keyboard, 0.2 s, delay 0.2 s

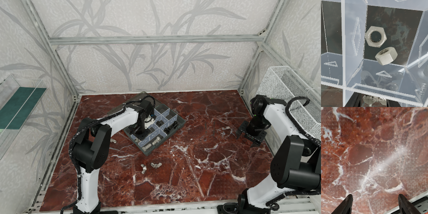R 391 693 405, -1 100 -1, 75 0 -66, 59. L -110 775 486, -3 99 17, 77 13 -62, 30. Camera 816, 0 74 67, 100 0 0

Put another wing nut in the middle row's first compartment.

L> a2 r23 s12 e2 l1 x1
